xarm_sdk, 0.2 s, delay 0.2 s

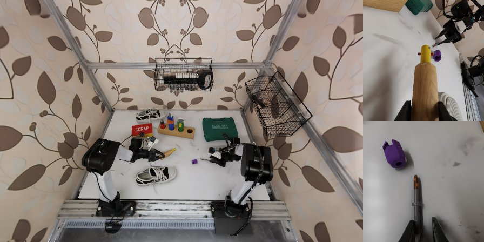R 285 -240 16, 18 68 -71, 97 -24 2, 22. L 294 79 55, 6 -95 -30, -64 -27 72, 30. Camera -123 -57 912, 63 1 -77, 1 -100 -1
right.set_servo_cartesian([285.1, -240.2, 15.6, 178.0, -45.1, 77.7])
right.set_gripper_position(205)
left.set_servo_cartesian([293.9, 79.2, 54.7, 112.6, -39.0, -10.9])
left.set_gripper_position(271)

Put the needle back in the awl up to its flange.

right.set_servo_cartesian([278.4, -237.2, 7.7, 179.8, -44.6, 77.0])
right.set_gripper_position(207)
left.set_servo_cartesian([293.8, 79.2, 54.7, 112.7, -38.9, -10.9])
left.set_gripper_position(0)
